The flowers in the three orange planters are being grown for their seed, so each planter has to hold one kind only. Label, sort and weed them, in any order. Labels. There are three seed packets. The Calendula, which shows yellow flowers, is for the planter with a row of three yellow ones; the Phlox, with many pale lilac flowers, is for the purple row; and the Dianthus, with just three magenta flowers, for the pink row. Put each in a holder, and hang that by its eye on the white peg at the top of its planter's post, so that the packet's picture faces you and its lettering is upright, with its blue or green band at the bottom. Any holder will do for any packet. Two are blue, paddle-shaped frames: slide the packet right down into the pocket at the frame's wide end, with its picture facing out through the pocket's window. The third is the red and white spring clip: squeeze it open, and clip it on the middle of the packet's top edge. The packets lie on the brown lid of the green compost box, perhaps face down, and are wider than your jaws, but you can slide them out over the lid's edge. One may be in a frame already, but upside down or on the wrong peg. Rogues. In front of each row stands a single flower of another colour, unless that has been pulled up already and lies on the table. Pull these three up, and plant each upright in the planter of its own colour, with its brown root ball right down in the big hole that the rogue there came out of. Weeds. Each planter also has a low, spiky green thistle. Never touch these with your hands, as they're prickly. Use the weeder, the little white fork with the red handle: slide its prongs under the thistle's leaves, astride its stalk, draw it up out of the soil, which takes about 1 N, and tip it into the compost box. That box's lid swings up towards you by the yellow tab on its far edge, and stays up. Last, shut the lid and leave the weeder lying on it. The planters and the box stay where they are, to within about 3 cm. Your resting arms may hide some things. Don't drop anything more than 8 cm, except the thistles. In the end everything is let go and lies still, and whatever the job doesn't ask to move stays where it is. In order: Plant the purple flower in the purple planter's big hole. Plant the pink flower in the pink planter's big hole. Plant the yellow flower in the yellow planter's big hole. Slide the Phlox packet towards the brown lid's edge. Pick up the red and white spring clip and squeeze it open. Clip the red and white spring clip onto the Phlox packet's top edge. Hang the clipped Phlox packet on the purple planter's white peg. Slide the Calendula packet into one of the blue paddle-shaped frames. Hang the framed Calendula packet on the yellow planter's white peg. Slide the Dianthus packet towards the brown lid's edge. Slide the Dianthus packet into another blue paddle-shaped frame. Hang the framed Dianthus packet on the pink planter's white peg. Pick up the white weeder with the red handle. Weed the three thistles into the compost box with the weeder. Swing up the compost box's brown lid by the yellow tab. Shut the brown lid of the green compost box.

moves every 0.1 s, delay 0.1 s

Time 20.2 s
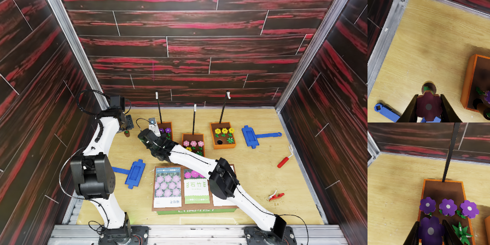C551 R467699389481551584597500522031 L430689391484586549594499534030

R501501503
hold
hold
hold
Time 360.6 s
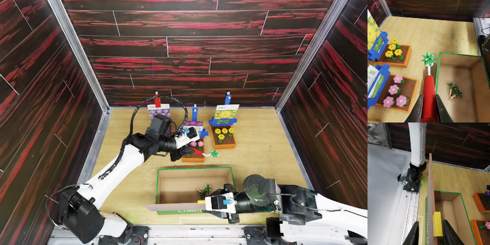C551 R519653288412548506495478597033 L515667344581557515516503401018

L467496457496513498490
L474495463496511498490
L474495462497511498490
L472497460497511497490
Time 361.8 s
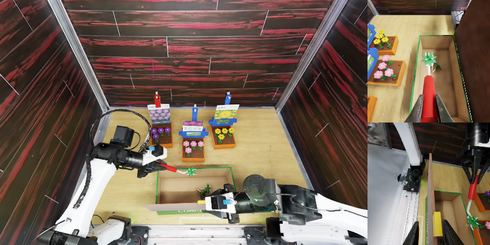C551 R519653288412548506495478597033 L487667326583555505505502400018

L493508495496495514490
L497509497497494520490
L501506499499495524490
L505504499501495526490
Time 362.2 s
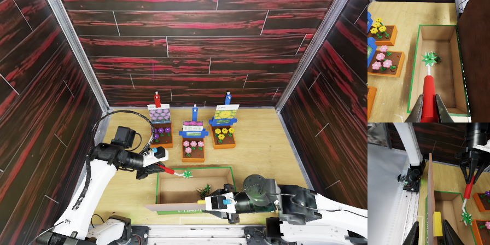C551 R519653288412548506495478597033 L486669325575566506507502400018

L505505500501495527490
L506508499501496528490
L505509499502496529490
L506510498502496529490
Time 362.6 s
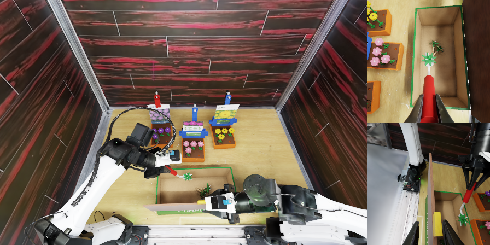C551 R519653288412548506495478597033 L493671325554584508502508400018

L505510497503496529490
L510509496503498527490
L512508495503500523490
L511506495503501519490
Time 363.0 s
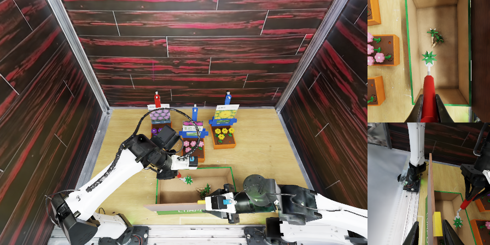C551 R519653288412548506495478597033 L499674323535593509497511401018

L502503496502499514490
L500501497502499512490
L500501496502500511490
L502502495501501510490
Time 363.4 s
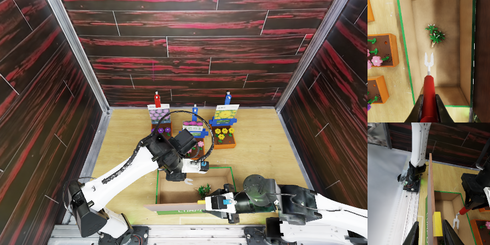C551 R519653288412548506495478597033 L505677323522597511493513401018

L501502494500501509490
L500501495500500508490
L500499495501500508490
L500499495501501508490
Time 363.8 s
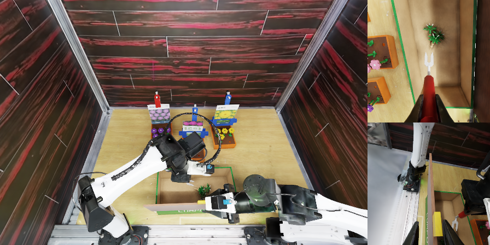C551 R519653288412548506495478597033 L507678322517598511490513401018

L499500495501501508490
L497500495500500507490
L494498495500499505490
L493497496500499504490
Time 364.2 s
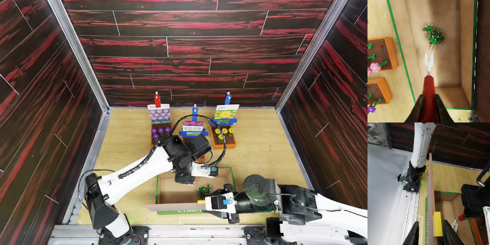C551 R519653288412548506495478597033 L509679322514598511488513402018

L492496496500499504490
L492496496500500504490
L492496496500500504490
L494496496
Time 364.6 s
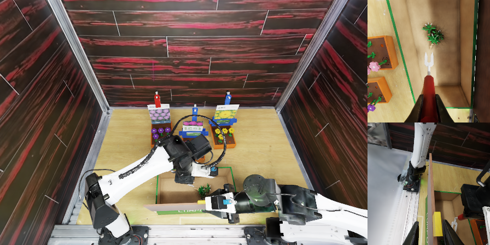C551 R519653288412548506495478597033 L509679322512599511488513402018

L496498497
L497499498
hold
hold
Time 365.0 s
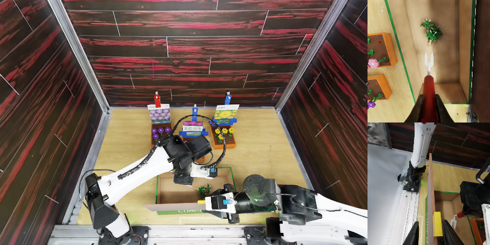C551 R519653288412548506495478597033 L507678321510599511488512402018

hold
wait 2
L504496500498501492490
L507492499497502486490
L500486498496502480490
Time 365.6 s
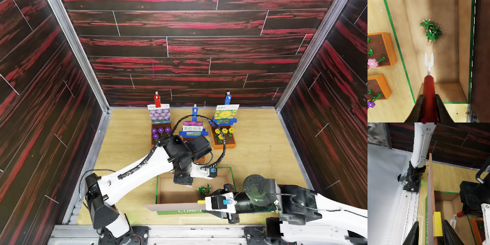C551 R519653288412548506495478597033 L508678321511599510488512401018

L490480498495502476490
L477476498496502475490
L472475496496503475490
L481482495497505481490
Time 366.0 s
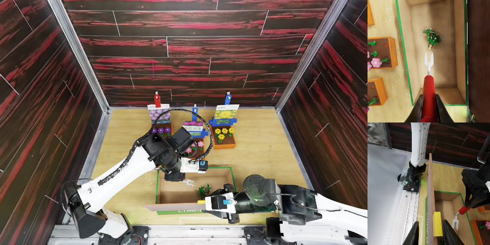C551 R519653288412548506495478597033 L500672322533594507495510401018

L481484497497505481490
L479485499496504480490
L480489499496503483490
L481485505499502482490
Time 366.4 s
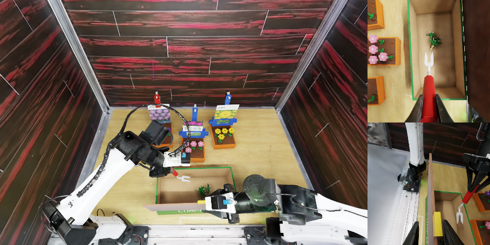C551 R519653288412548506495478597033 L492668324546589507499508400018

L484484510500501481490
L484488513500500483490
L484488517501497484490
L485487519500495485490
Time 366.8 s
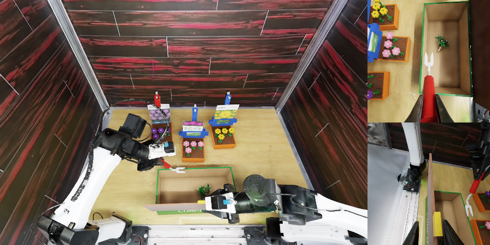C551 R519653288412548506495478597033 L484664330557582511507508401018

L487489519500495486490
L487489520500494488490
L489489517500494489490
L489488516501493490490
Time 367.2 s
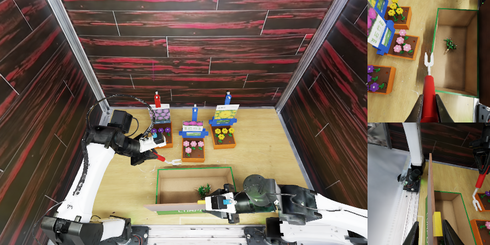C551 R519653288412548506495478597033 L478662337562577516518506402018

L491489513500494492490
L496490509501497493490
L498490508500497493490
L498492506500497492490
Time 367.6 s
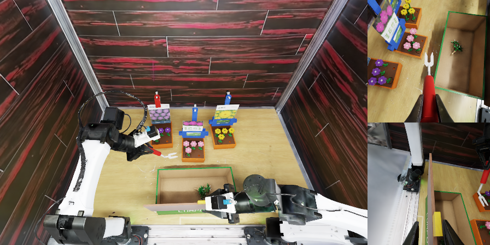C551 R519653288412548506495478597033 L474661341563575521526505403018

L497491507499497492490
L497492507499497492490
L498491507499497492490
L498492506499497492490
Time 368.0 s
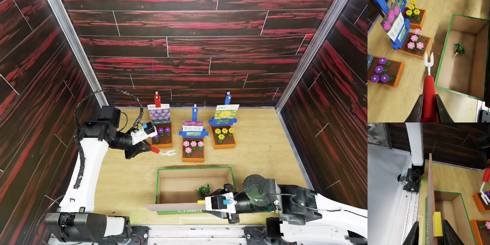C551 R519653288412548506495478597033 L472660343565573522530503405018

L499491505500497493490
L501492503500498493490
L503493501500500494490
L503494501501500494490
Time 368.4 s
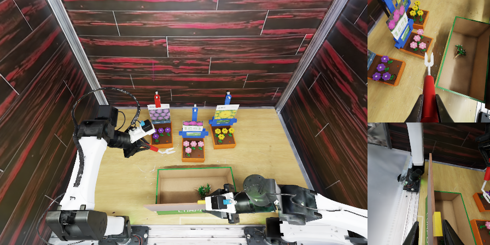C551 R519653288412548506495478597033 L470659344565572524533501406018

L503494501501500495490
L503494501501500495490
L503495500501501496490
L502496501501501497490
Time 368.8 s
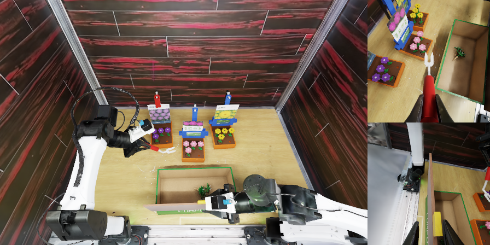C551 R519653288412548506495478597033 L471659344567570524533500406018

L501498501
hold
hold
hold
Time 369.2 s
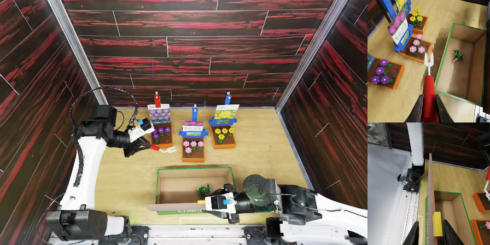C551 R519653288412548506495478597033 L471658344569568523533499406018

R499499498496497500500
R499498495492493501500
R498497499486492501500
R497495503483492501500
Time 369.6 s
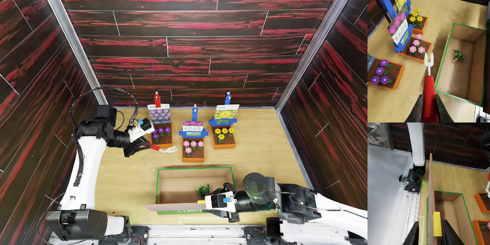C551 R519654288412548504494482598033 L471658345569568523533499406018

R497493510479493502500
R497491514476494503500
R497495521474496502500
R496496527473498502500
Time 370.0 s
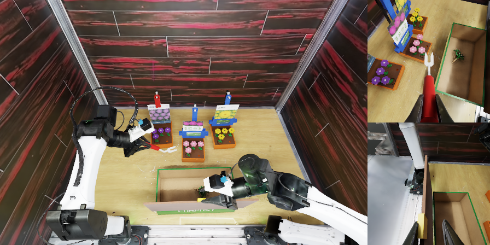C551 R519653295411546493493500600033 L471658345569568523533499405018

R496499532474500502500
R496501535474502502500
R497501522482501501500
R497504524482502501500
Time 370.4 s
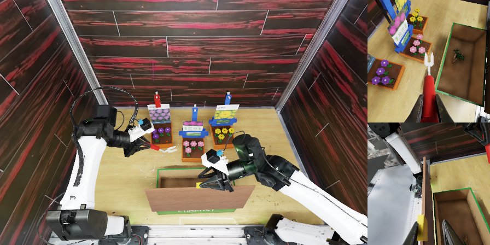C551 R518654308411542486497525597033 L471658345569568524533500405018

R497506528481503501500
R498503524484503501500
R497507528483504500500
R497510530482504500500
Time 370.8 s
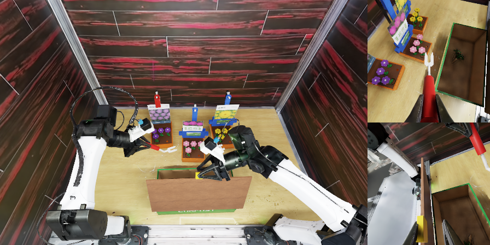C551 R517656316410540483501541591033 L471658345569568524533500405018

R497516536478505499500
R496520539477505498500
R496523536477505498500
R497526534477505497500
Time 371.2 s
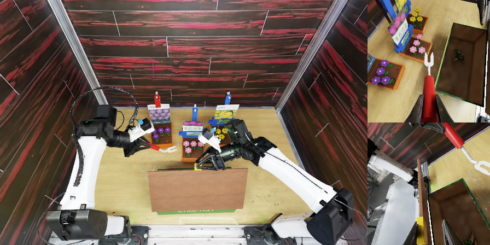C551 R516663329410538480508560579033 L471658345569568524533500405018

R498529531476506497500
R498531529476506496500
R498533526476505496500
R498535524476505495500
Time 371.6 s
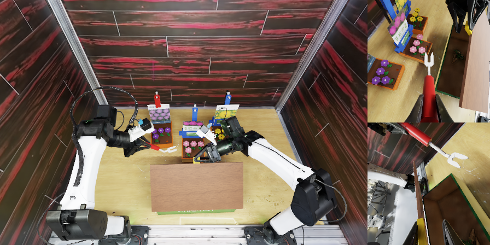C551 R516672337410537478515574565033 L471658345569568524533500405018

R499537520477504494500
R499538518477504494500
R500539514477504494500
R500538510477503494500
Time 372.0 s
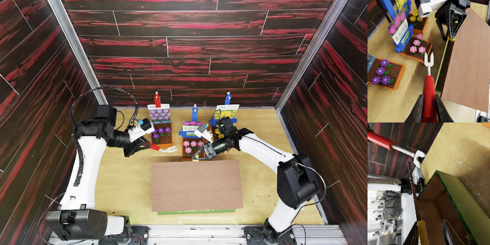C551 R515685345411538475523585548033 L471658345569569524533500406018

R501527506482502495500
R500523503485501496500
R500519502487501497500
R500519502488501497500
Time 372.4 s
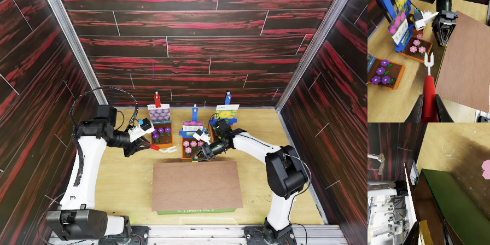C551 R515695348413540471529589535033 L471658345569569524533500406018

R501518501488501497500
R501514501490501498500
R501511500490500498500
R501510500491500499500
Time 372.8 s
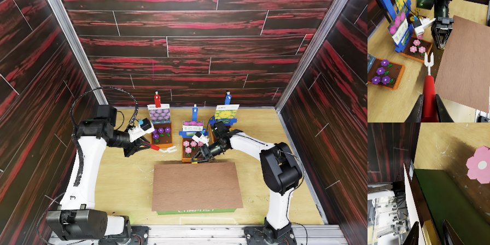C551 R515699348414540470531590530033 L471658345569569524533500406018

R502511500491500499500
R502512498491500498500
R502511498491500498500
R502508498492500499500
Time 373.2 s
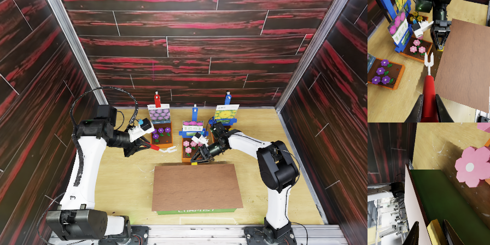C551 R515703349414541468533591526033 L471658345569569524533500406018

R502505498493500500500
R502503498493500500500
R502503498494500500500
R502503498494500500500
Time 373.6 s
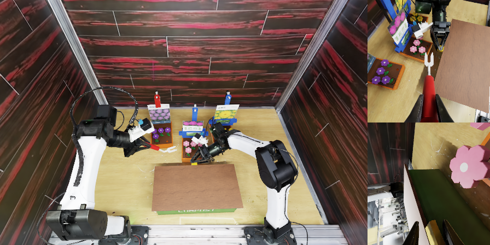C551 R515703349415541468534591526033 L471658345569569524533500406018

R502503497494500500500
R502502497494500500500
R501500497496500501500
R500497498
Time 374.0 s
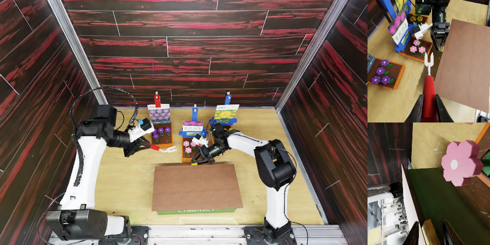C551 R515705349415540466535591521033 L471658345569569524533500406018

R499497499
hold
hold
hold
